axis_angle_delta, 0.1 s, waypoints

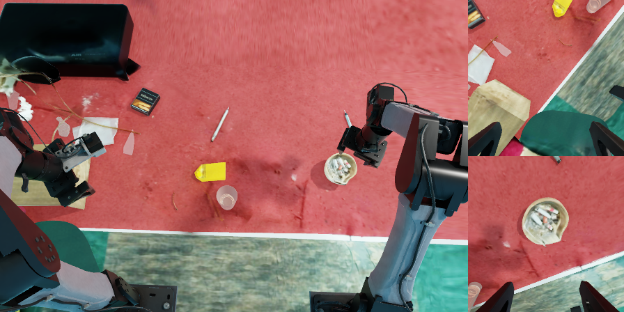R 401 -308 198, -3 0 -100, -46 -89 1, 70. L 271 384 348, 16 -22 -96, -80 -60 1, 91. Camera 50 21 1105, 35 1 -94, 4 -100 0

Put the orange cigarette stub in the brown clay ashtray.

right position: 0.1 0.1 0.4; rotation: 0.16 -0.98 0.13 0.9; gripper: 7.0
left position: 0.1 0.0 0.0; rotation: 0.01 -0.04 -1.00 0.6; gripper: 9.2
